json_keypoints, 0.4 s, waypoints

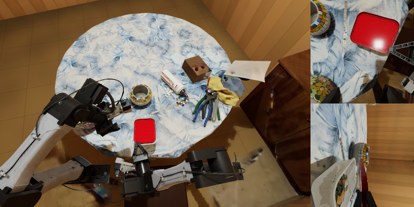R 106 71 97, 96 22 -16, 15 4 99, 8. L 165 154 228, 15 -38 -91, -93 -38 0, 61. Camera -88 17 867, 46 -3 -89, -2 -100 2
{"right": {"points": [-9.1, 45.2, 115.7, 104.4, 70.8, 83.2, 108.6, 71.9, 110.5]}, "left": {"points": [146.5, 199.0, 338.0, 127.3, 138.4, 228.5, 202.3, 169.0, 228.4]}}

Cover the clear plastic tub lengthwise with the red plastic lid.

{"right": {"points": [-9.3, 39.7, 106.5, 104.6, 64.8, 76.1, 108.0, 65.9, 97.6]}, "left": {"points": [147.3, 198.9, 337.9, 127.2, 138.2, 228.4, 203.0, 168.6, 228.1]}}
